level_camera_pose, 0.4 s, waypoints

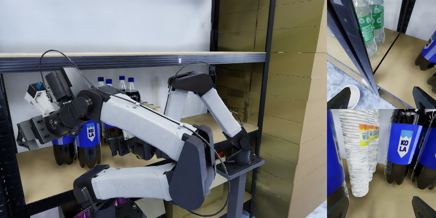R -177 341 832, -66 3 75, 74 -9 66, 91. L -331 220 554, -80 47 38, 43 1 90, 92. Camera 437, 0 26 97, 100 0 0
R456585458434503575574491566091 L417555388420547538543501590092

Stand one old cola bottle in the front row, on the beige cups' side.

R448573432427499569569498573092
